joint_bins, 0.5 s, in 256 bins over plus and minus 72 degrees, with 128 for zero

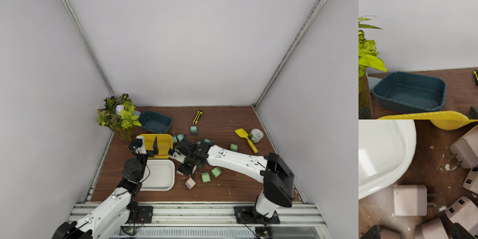R joints 57 105 79 -45 -3 -7, 215 45 81, 12 29 -95, 90 -43 -2, 72. L joints -20 52 9 47 -14 2, 312 241 208, 99 -9 5, -9 -100 -2, 92. Camera -49 58 799, 64 2 -77, 0 -100 -2

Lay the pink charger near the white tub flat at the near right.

127 128 125 134 126 128 198 128 128 128 128 128 128 255
